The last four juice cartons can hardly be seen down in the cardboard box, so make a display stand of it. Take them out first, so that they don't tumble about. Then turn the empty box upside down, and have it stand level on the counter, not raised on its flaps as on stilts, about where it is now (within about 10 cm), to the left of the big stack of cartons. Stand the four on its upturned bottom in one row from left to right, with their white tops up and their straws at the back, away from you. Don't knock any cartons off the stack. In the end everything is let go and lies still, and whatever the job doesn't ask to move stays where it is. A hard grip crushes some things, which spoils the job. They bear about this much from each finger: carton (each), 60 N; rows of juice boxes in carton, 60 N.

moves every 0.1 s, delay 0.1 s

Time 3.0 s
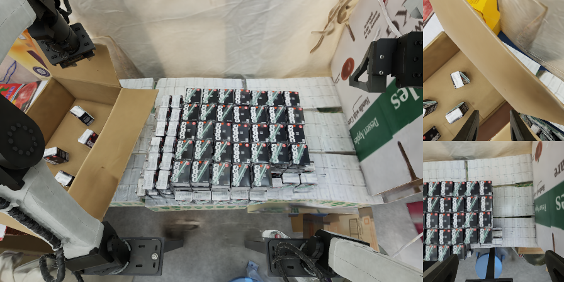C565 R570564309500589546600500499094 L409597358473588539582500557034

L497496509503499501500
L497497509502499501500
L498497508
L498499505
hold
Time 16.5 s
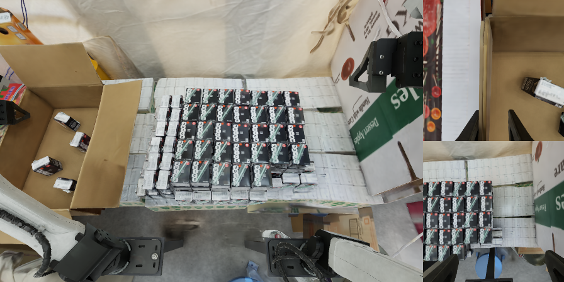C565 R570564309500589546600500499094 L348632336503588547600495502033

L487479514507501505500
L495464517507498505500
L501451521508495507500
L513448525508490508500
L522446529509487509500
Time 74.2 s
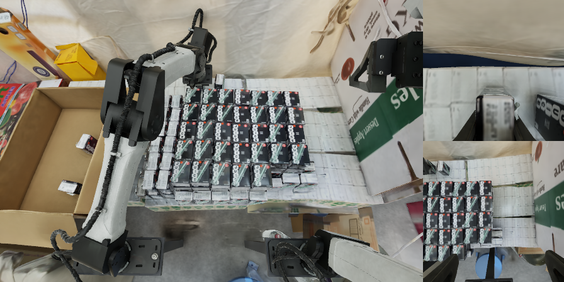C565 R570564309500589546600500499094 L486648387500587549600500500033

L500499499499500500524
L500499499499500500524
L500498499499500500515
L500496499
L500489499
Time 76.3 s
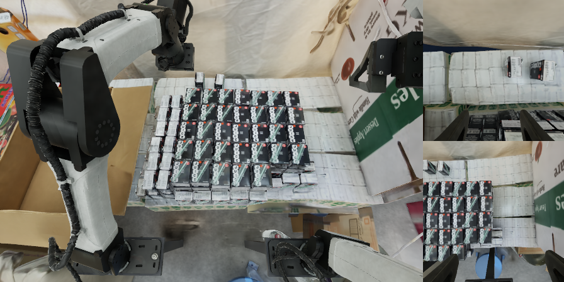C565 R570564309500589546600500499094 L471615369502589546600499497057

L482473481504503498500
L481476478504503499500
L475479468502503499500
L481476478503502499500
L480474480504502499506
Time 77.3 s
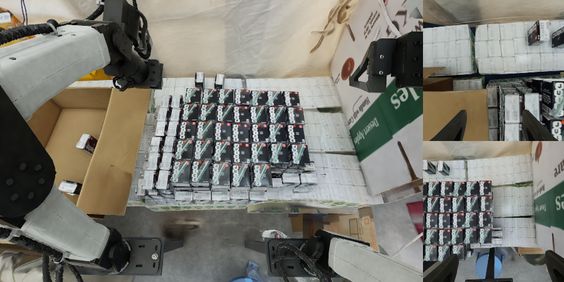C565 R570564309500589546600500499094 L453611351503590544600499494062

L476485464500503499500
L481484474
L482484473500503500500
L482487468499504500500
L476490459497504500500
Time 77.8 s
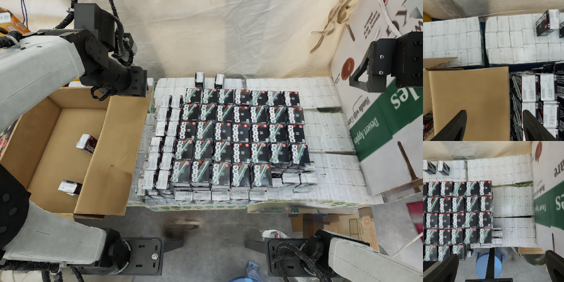C565 R570564309500589546600500499094 L444610342504590543600499493062

L481489466497503499500
L483489466498504499500
L484491464497505499500
L478493456496504499500
L484491465497503499500
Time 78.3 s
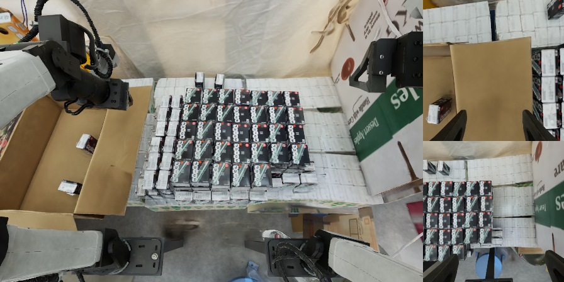C565 R570564309500589546600500499094 L433609330503591541600500492062

L486491465497504499506
L486493463496505499505
L481494456495505499500
L487494464496504499500
L489493464496505499500
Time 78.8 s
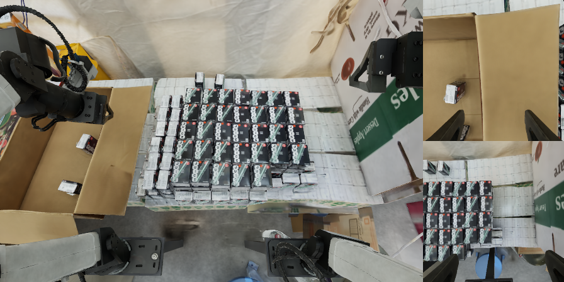C565 R570564309500589546600500499094 L422608320502592538600501493067

L489494462496506498500
L483495455496505498500
L490495463496504498500
L493495464496506498500
L492495463496506497500
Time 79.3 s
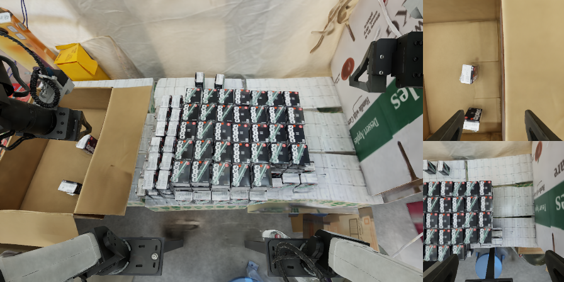C565 R570564309500589546600500499094 L413608309502594535599502490067

L485495457496505497500
L493494465497504497500
L496494466497506497500
L495494465497507497500
L488494458496506497500
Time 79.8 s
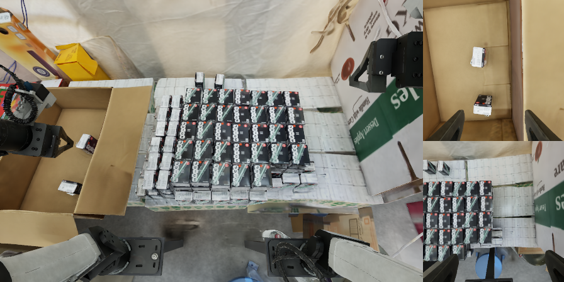C565 R570564309500589546600500499094 L403608298501595532599502489067

L495493468497505497500
L497499472498507497505
L495505473498507497505
L490511469497506497500
L497526475496505495500
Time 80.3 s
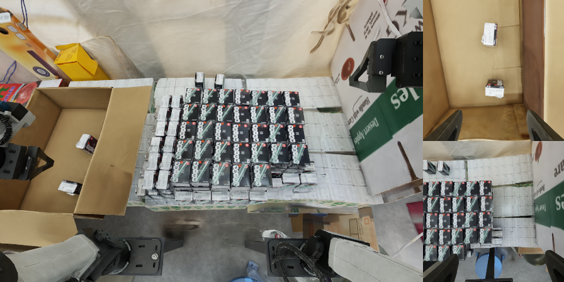C565 R570564309500589546600500499094 L393609286499596529599505487071

L507537485496506495500
L510539492497506496500
L505529497498504498500
L501522499
L501518499
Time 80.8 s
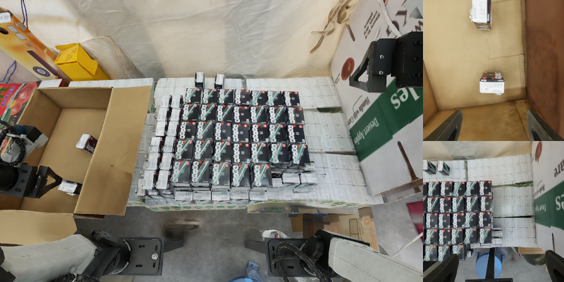C565 R570564309500589546600500499094 L394623282505597525598500482071

L504517498
L505514497
L505512497
L505511497
L506510496
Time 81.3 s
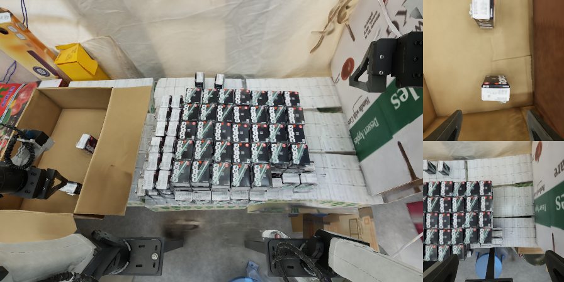C565 R570564309500589546600500499094 L394628283504597526598501482071

L506510496
L507510496498501498500
L507508496498501497500
L508505495498501497500
L508502495498501497500
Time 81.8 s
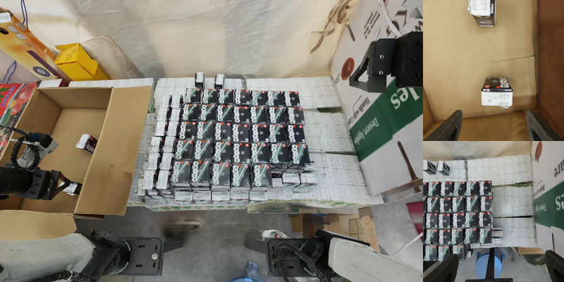C565 R570564309500589546600500499094 L393631283503597526598502481071

L508501495498500497500
L508501495498500497500
L509501495498500497500
L508501495498500497500
L507500496
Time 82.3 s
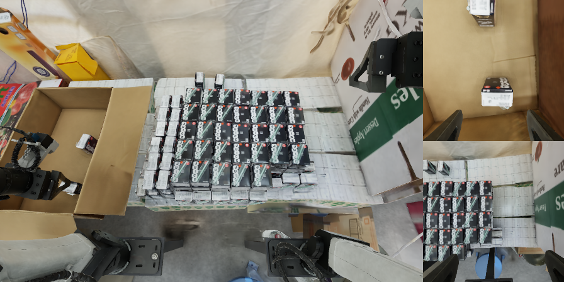C565 R570564309500589546600500499094 L394632283504597526598501481071

L505499497
L505499497
L504499498
L502499499
hold
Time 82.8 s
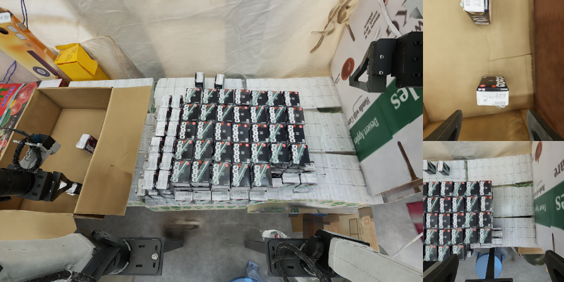C565 R570564309500589546600500499094 L395632282506597524598499481071

hold
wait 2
L498510500
L498521499
L498530499
L494532500
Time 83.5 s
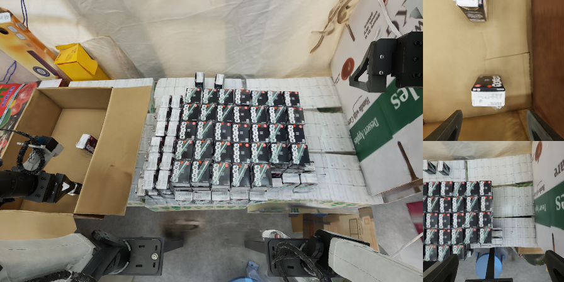C565 R570564309500589546600500499094 L397636281508597523598497481071

L490528502502500503500
L488518504503500504500
L488514504503500504500
L491514503502501503500
L494516502
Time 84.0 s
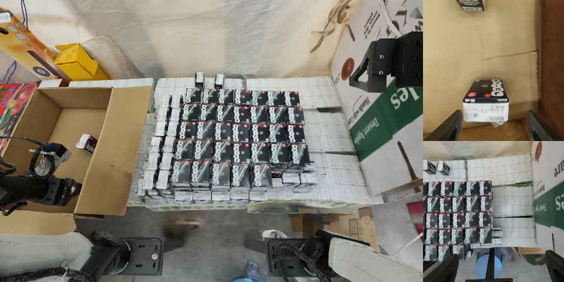C565 R570564309500589546600500499094 L396642281507597524598498481071

L494516501
L493515502
L493515502
L494514501
L494511501
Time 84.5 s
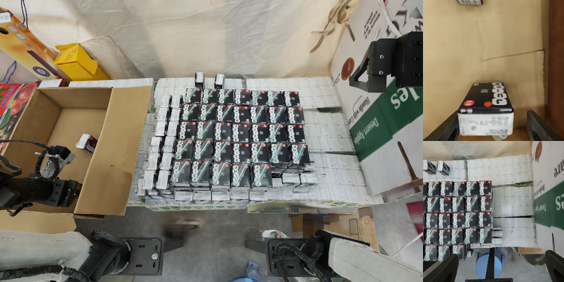C565 R570564309500589546600500499094 L396647281507597523598498480071

L494508501
L494506502
L495506501
L496506501
L497505500
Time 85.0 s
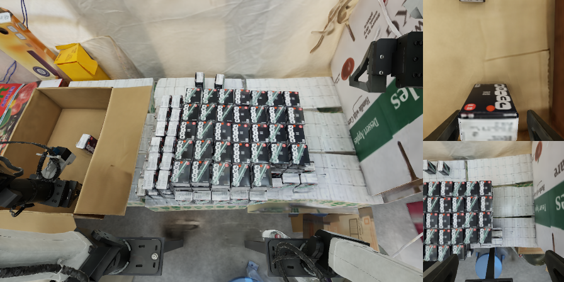C565 R570564309500589546600500499094 L395648281506597524598499481071

L498503501
hold
hold
hold
hold
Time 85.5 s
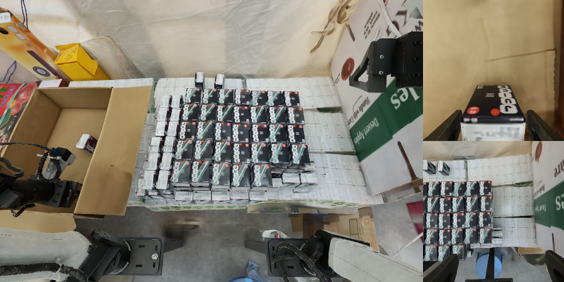C565 R570564309500589546600500499094 L394649281505597524598500480071

hold
L501500500500500500495
L501500500500500500495
L501500500500500500490
L501499500500500500490
L501499500500500500490
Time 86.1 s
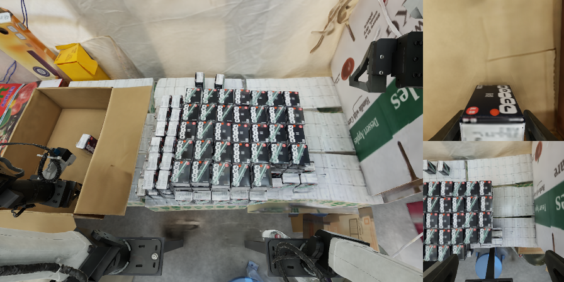C565 R570564309500589546600500499094 L394649281505597524598499480059

L501499500500500500490
L501499500500500500490
L500499500500500500490
L501499500500500500490
L501499500500500500495
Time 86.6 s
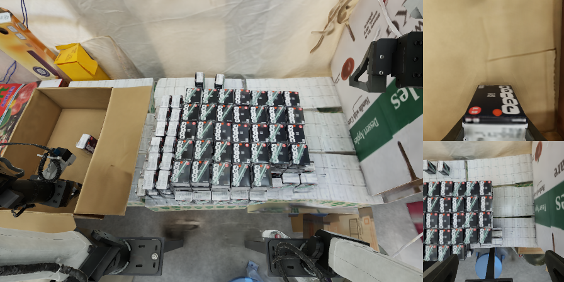C565 R570564309500589546600500499094 L394649281505597524598500480048

L501499500500500500495
L501499500500500500495
L500499500500500500505
L500491500
L500483500
L500463500
L498445501
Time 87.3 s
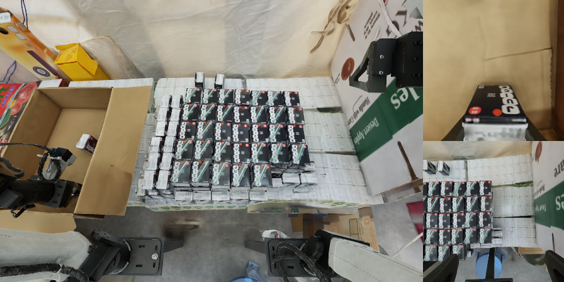C565 R570564309500589546600500499094 L396647280507597524598498480048

L495430503501499502500
L496424503501498501500
L502424499499497498500
L506424496498495496500
L514427503498493495500
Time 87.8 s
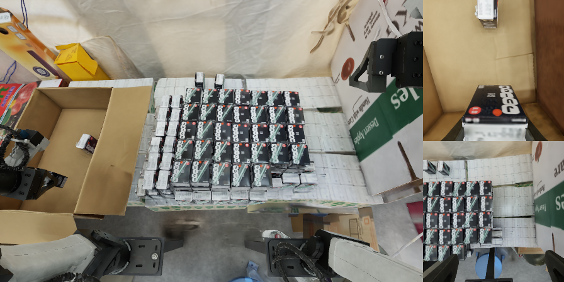C565 R570564309500589546600500499094 L392622282502596527598503481048

L521428510498492496500
L530448520499492496500
L533466525499492496500
L533480527499490496500
L519485519500490498500
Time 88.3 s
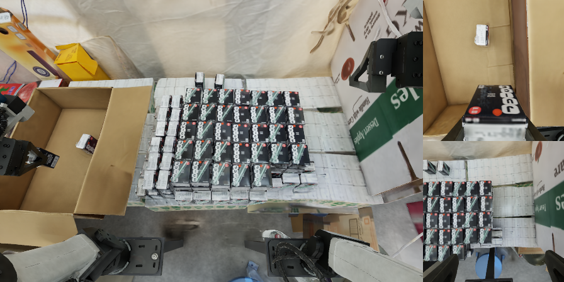C565 R570564309500589546600500499094 L403603290506597525599498485048

L514485523502489501500
L513487528503489502500
L518488537504491503500
L511487532505492504500
L507488535506490504500
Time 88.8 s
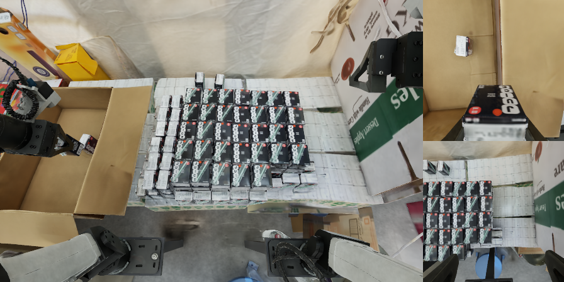C565 R570564309500589546600500499094 L415603299509597523599493490048

L508489540507490505500
L512490547507490505500
L508491541507492504500
L506491542507490503500
L508490545508490504500
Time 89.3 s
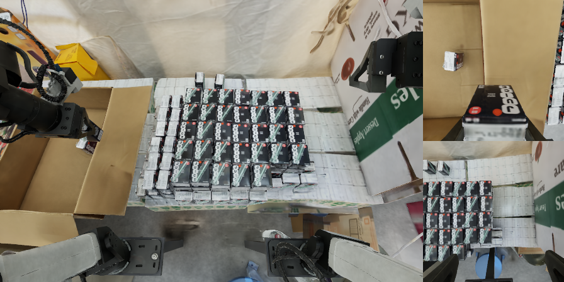C565 R570564309500589546600500499094 L422604307507597523600494497048

L513490551508490504500
L510490544508492503500
L508490545508490503500
L510489547509490503500
L516490553509491503500
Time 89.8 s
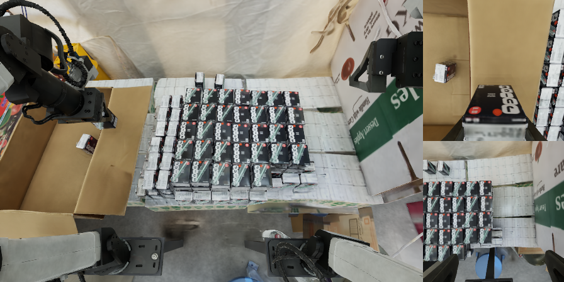C565 R570564309500589546600500499094 L430605319505597524600494503048

L512490545509493503500
L511490546509492503500
L513489547509491503500
L518490554510490503500
L514490546509492502500
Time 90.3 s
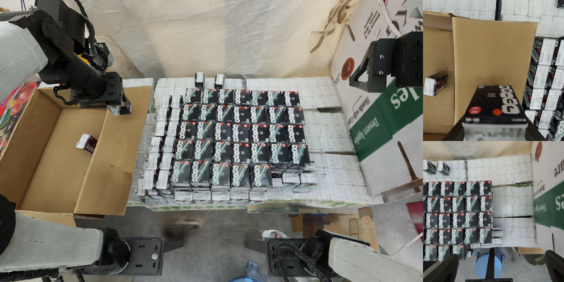C565 R570564309500589546600500499094 L439606331503597526600495507048

L514491546509492502500
L515490548509491502500
L519491553509491502500
L516491544509493502500
L516492543509493501500
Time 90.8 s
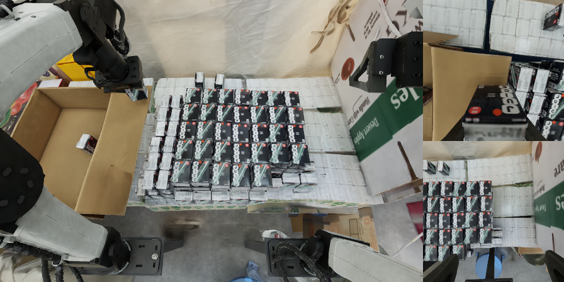C565 R570564309500589546600500499094 L448606343503596528599494512048

L516491545509492502500
L521491553509491502500
L518493542507493502500
L518496538506493501500
L517496538505492501500
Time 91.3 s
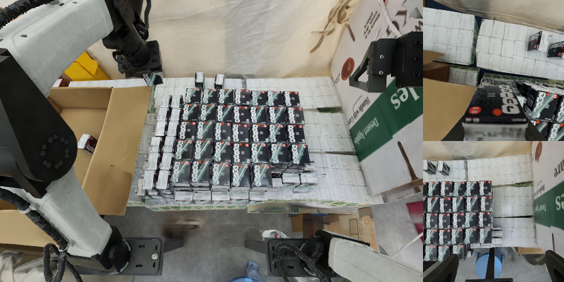C565 R570564309500589546600500499094 L457606355502595532598493517048

L521496545505491502500
L517497536505493502500
L517507530503493502500
L514514528501492503500
L516518537501491503500
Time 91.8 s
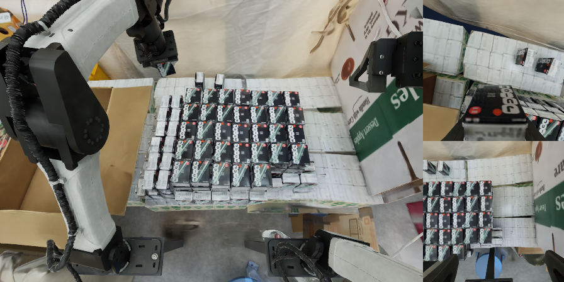C565 R570564309500589546600500499094 L464608367500594534597492522048

L512515528501493503500
L507523517499493503500
L501529509497493504500
L500535513498493504500
L500529513500494504500
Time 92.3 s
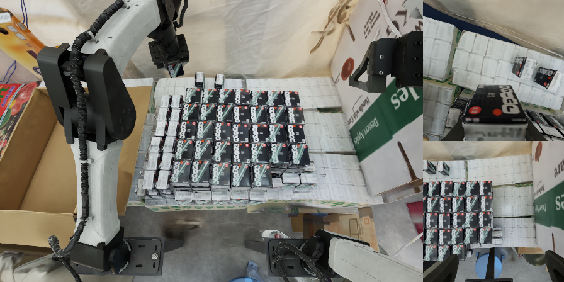C565 R570564309500589546600500499094 L468619373497596528596494528048

L501532511499495504500
L500532512500495504500
L500537513500495504500
L499530513501496503500
L500526515503497503500
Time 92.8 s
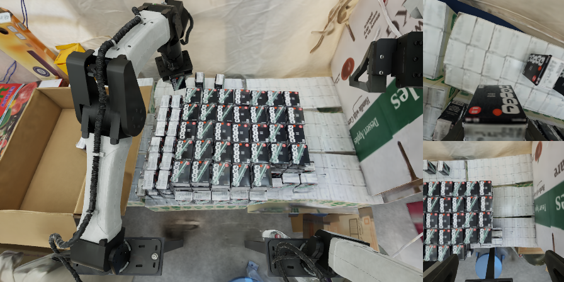C565 R570564309500589546600500499094 L468634371494598518595500532048

L501521517505497502500
L501521517506498502500
L500520515505498503500
L499522512504498503500
L499522510504498503500
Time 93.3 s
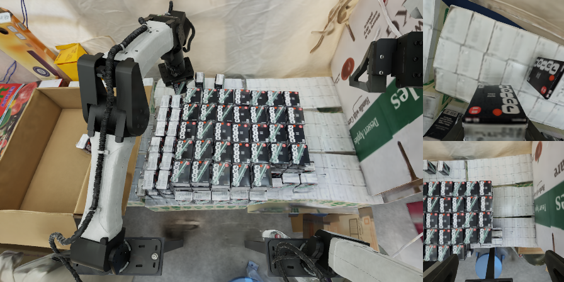C565 R570564309500589546600500499094 L469639373494598520594499533048

L499521509504498503500
L499520509504498503500
L499516511504499503500
L499516512505499503500
L499518510504499503500
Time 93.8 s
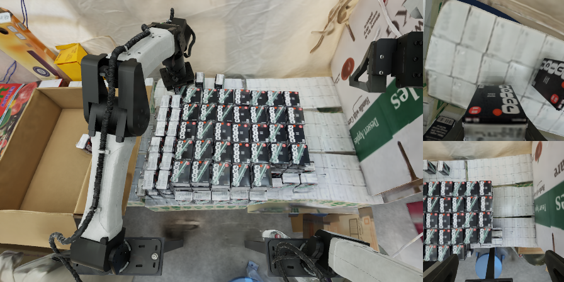C565 R570564309500589546600500499094 L469643373495598520594498533048

L499517509503499503500
L499513509503499503500
L499511509503499503500
L499509509504499503500
L499508510504499503500
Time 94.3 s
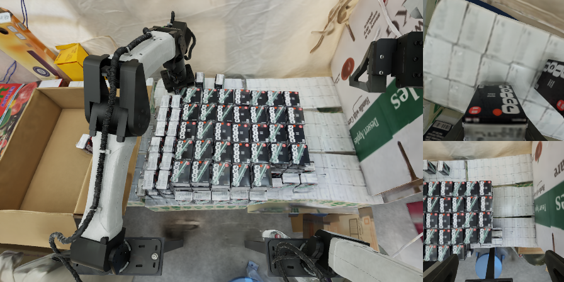C565 R570564309500589546600500499094 L469646373494598520594499533048

L499508509503499503500
L499507507503499503500
L499504506502499502500
L500498506503499501500
L500498505
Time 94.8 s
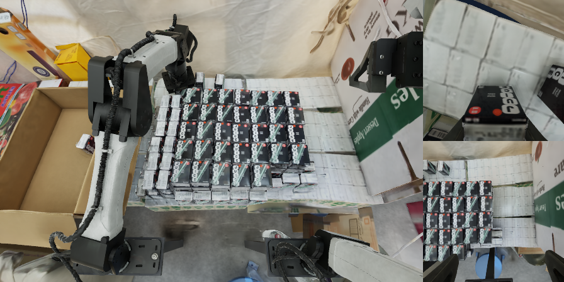C565 R570564309500589546600500499094 L469648374492597521594501534048

L500497504
L500497502
L500498501
L500498501
L500498501
L500498500
hold
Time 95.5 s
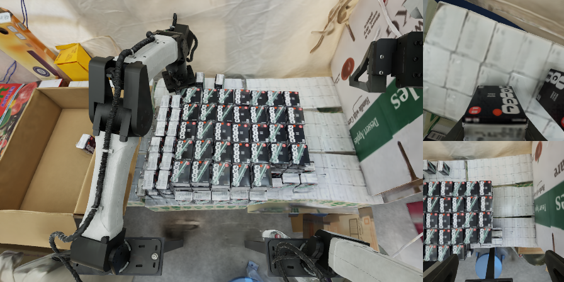C565 R570564309500589546600500499094 L468648376491597523594500534048

hold
hold
L500499499500500500524
L500499499500500500524
L500497499500500500515
L500496499
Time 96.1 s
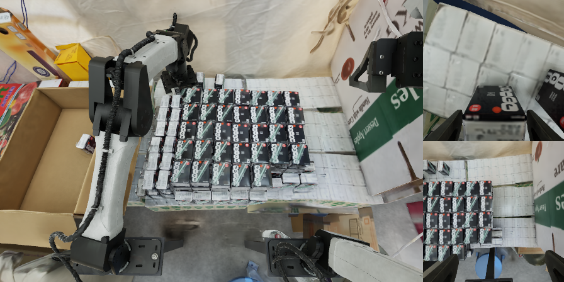C565 R570564309500589546600500499094 L468648376491597523594500534071

L500489499
L500482499
L500464499500499499500
L500448498501498499500
L499434495504496499500
L498424492506493498500
